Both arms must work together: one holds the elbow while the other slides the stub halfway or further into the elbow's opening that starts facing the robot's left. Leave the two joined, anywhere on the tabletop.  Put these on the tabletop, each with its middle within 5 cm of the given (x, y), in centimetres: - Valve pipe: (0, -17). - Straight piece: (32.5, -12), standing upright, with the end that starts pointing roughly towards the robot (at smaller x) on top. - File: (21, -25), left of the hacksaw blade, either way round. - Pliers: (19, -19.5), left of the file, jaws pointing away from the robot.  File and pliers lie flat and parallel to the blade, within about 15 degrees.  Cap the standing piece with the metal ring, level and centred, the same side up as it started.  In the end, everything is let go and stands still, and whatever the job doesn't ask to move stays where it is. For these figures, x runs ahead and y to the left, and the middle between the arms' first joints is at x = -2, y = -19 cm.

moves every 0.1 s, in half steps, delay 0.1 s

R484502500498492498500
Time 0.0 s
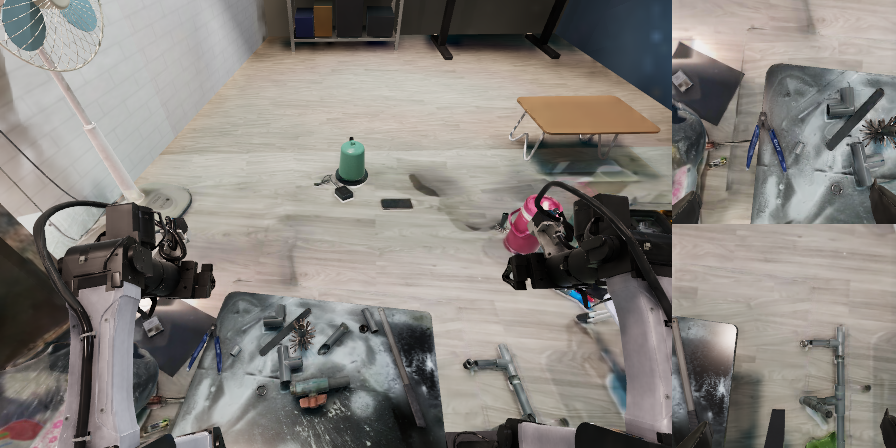C548 R602645337497588548600502504092 L434646327500590544600500501092

R470506500496484496500
R444512499495472491491
R428518498493466489491
R442516497493472491495
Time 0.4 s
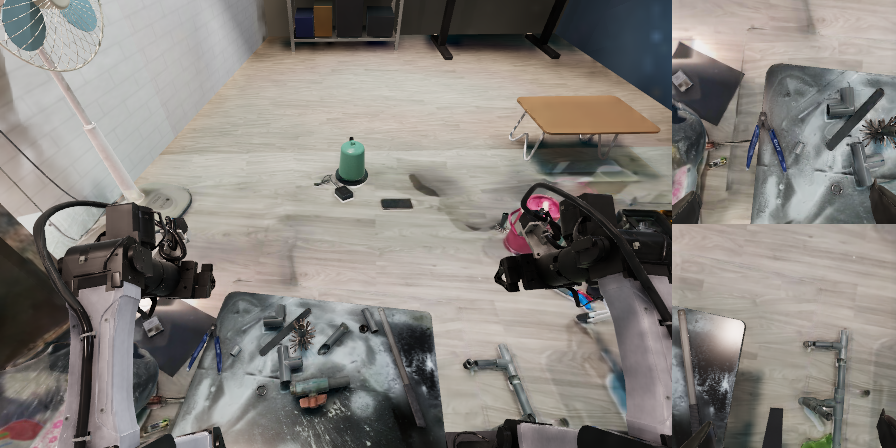C548 R596646337494588547599500514086 L434646327500590544600500501092

R444518496493474491493
R438522493493472489493
R442522493493474489500
R441522491493474489494
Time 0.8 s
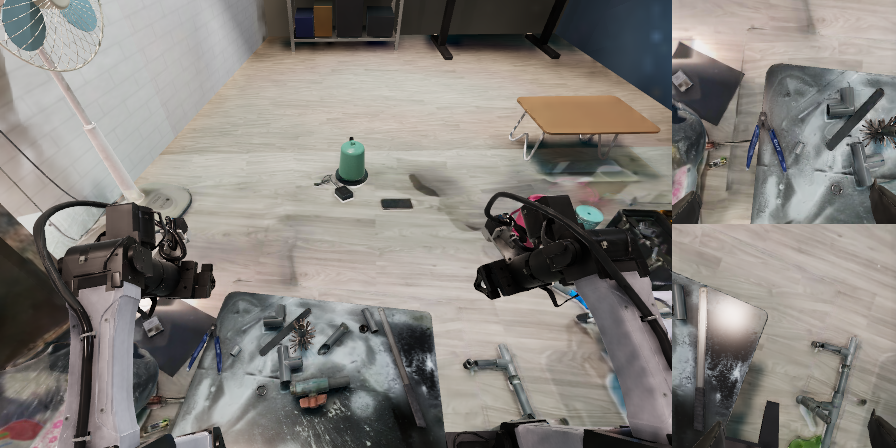C548 R584649336489590542595497531077 L434646327500590544600500501092

R435524490495472489494
R439524491495474489500
R437526491495474489493
R433528490497472490493
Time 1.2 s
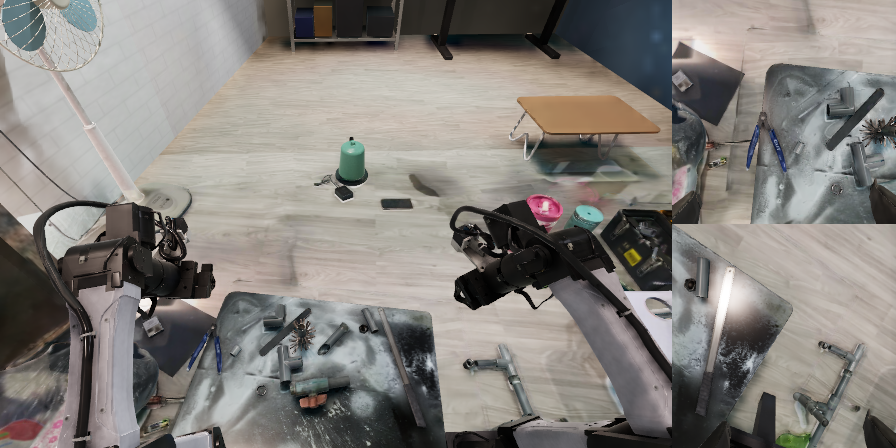C548 R573653334487592536588494548070 L434646327500590544600500501092

R437526489497474492500
R437528487497474492493
R433528486497472492493
R433528486497472492500
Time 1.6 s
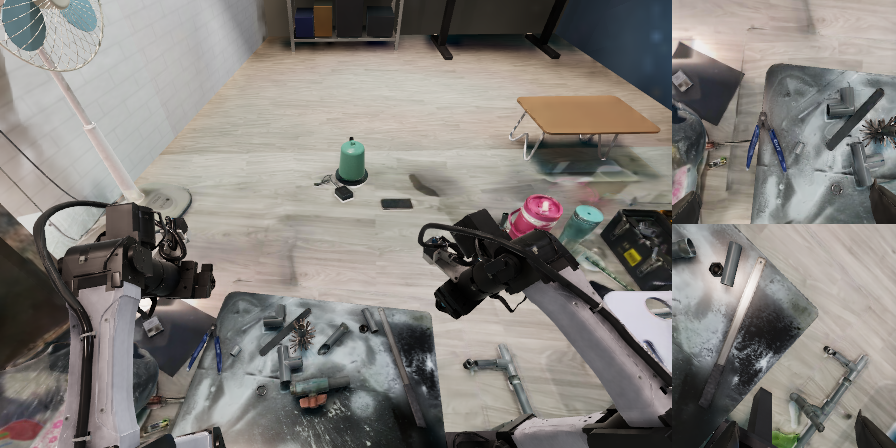C548 R562657331485594531578492562061 L434646327500590544600500501092

R433530484497472492493
R432532482497470492493
R436532482497472492500
R434534480497470492494
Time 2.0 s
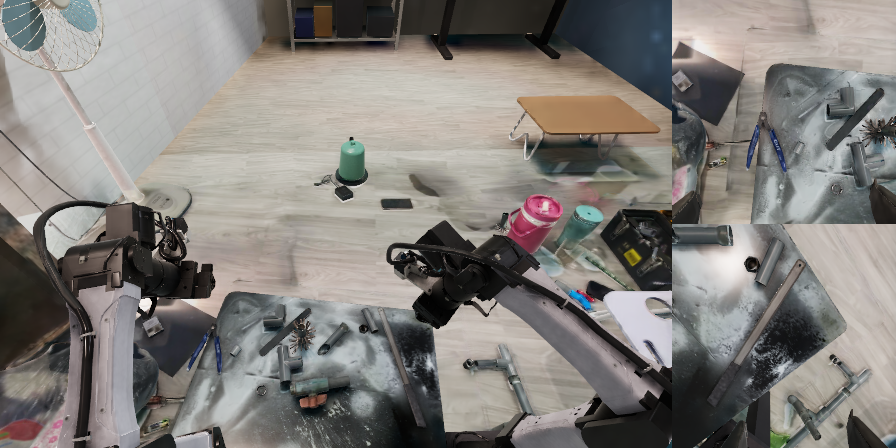C548 R551662327484596525566491575053 L434646327500590544600500501092

R432536478497468490494
R436532478497470492500
R434534478497470492500
R432534478497468492500
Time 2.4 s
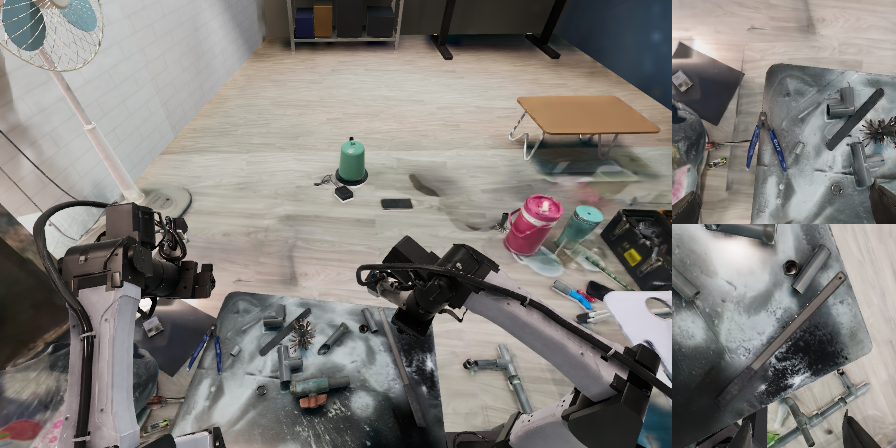C548 R540668323486597519552491585048 L434646327500590544600500501092

R434530478497468494500
R430530478498466496500
R426528477498464498500
R430522480498468498500
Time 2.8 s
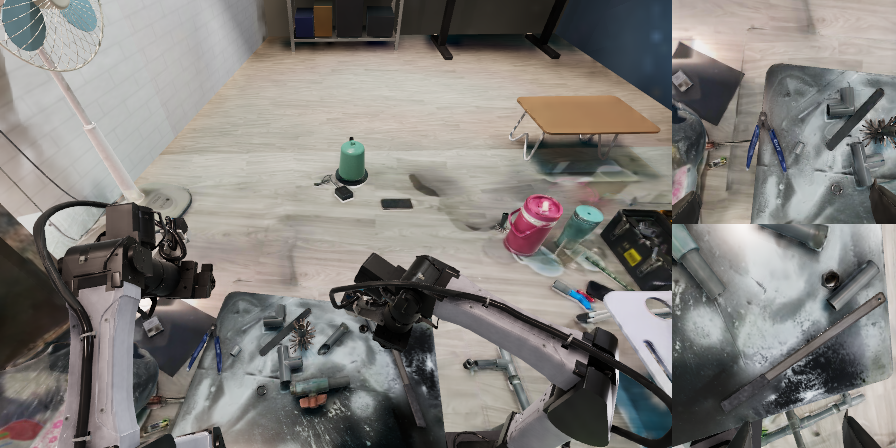C548 R529677318490599512534492594048 L434646327500590544600500501092

R428524480498466498500
R422524479500464502500
R426520479500466502500
R428524476498466502500
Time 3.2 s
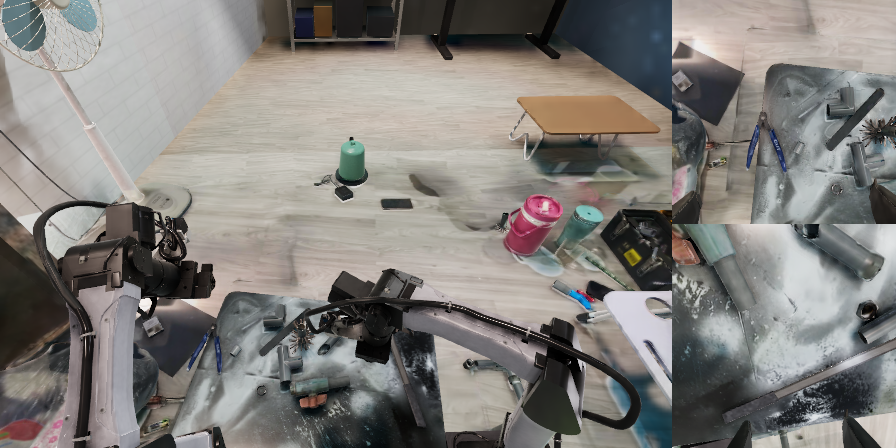C548 R522683314493599508520494598048 L434646327500590544600500501092

R424528475496464502500
R430526476496466502500
R431532474496466502500
R435530474496466504500
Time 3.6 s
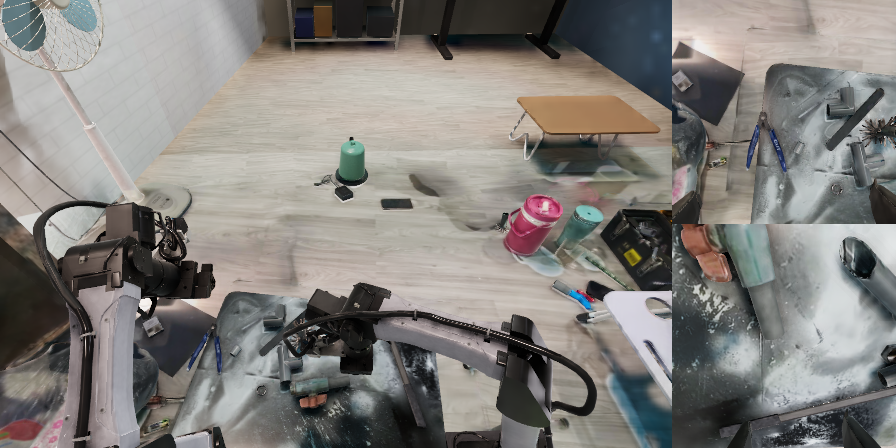C548 R513691310498600504501496600048 L434646327500590544600500501092

R437528474496468504500
R450516480495476505500
R457514487497482508500
R462512494497488510500
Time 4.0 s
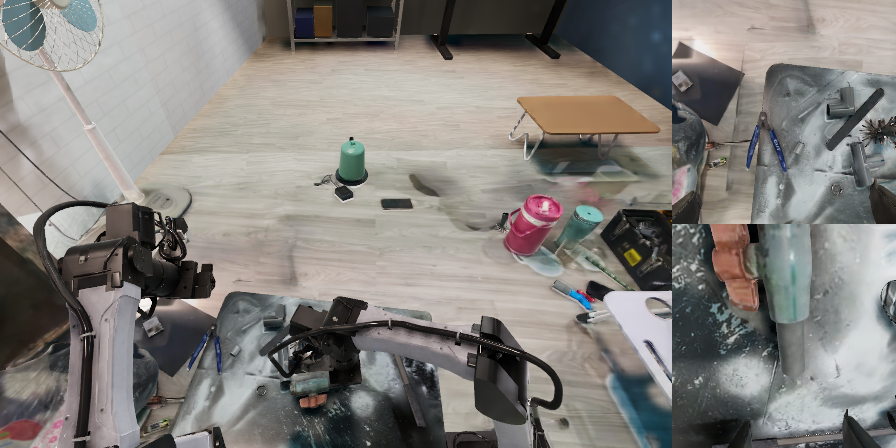C548 R508697307500600501489499599048 L434646327500590544600500501092

R467516492497490508500
R473518491498490504500
R477518487498492504500
R481514490498492504500
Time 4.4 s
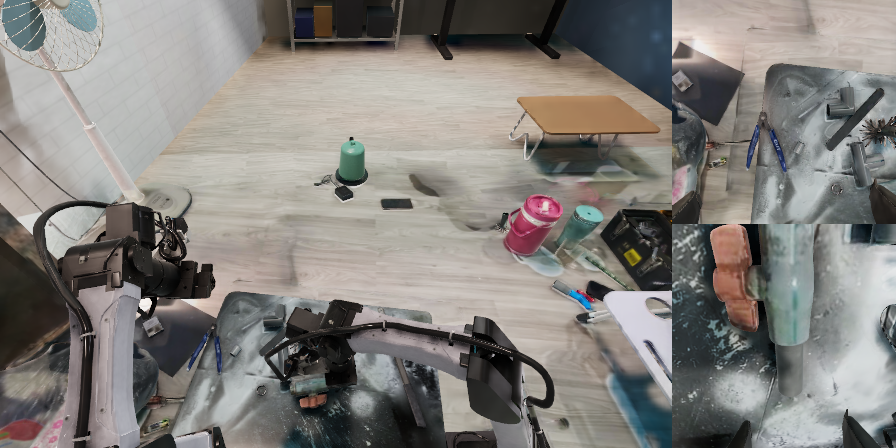C548 R505699307498600502486498599048 L434646327500590544600500501092

R487516490496494502500
R491522491496496500500
R491528489
R493524489
